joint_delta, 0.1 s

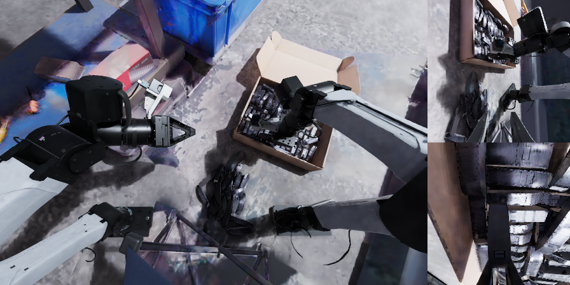R joints 16 98 66 -64 0 -49, 261 -236 63, -10 -2 -99, 90 -43 -8, 15. L joints -27 67 55 -29 43 -38, 228 60 241, 17 -86 -48, -28 -51 81, 26. Camera 87 -1 610, 29 -1 -96, -1 -100 0

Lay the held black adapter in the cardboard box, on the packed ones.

R495510491549546499485
